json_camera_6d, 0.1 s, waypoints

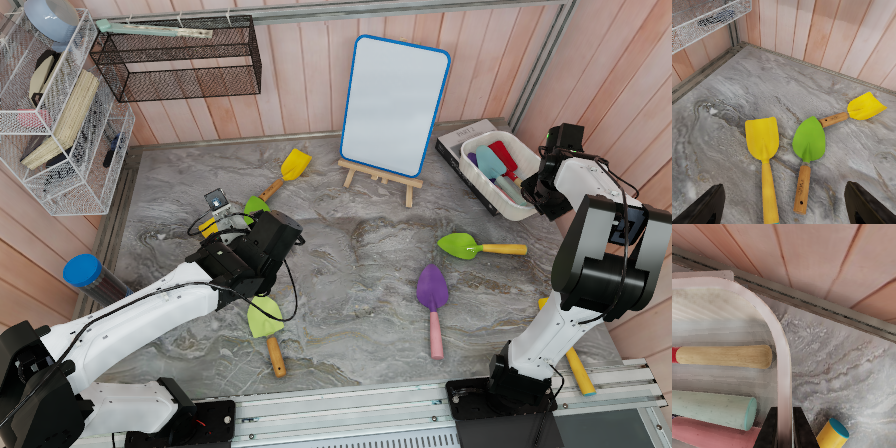R 473 -45 897, 35 22 91, 47 80 -38, 7. L -196 5 758, -41 -41 81, 86 -48 19, 76. Camera 846, -2 -55 -84
{"right": {"position": [0.473, -0.045, 0.897], "rotation": [0.812, -0.555, -0.181, 0.465, 0.802, -0.375], "gripper": 0.007}, "left": {"position": [-0.196, 0.005, 0.758], "rotation": [-0.313, -0.774, -0.551, 0.858, -0.479, 0.185], "gripper": 0.076}}

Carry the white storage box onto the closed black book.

{"right": {"position": [0.477, -0.057, 0.907], "rotation": [0.819, -0.530, -0.221, 0.443, 0.828, -0.344], "gripper": 0.000}, "left": {"position": [-0.266, 0.045, 0.746], "rotation": [-0.321, -0.802, -0.504, 0.823, -0.499, 0.269], "gripper": 0.081}}
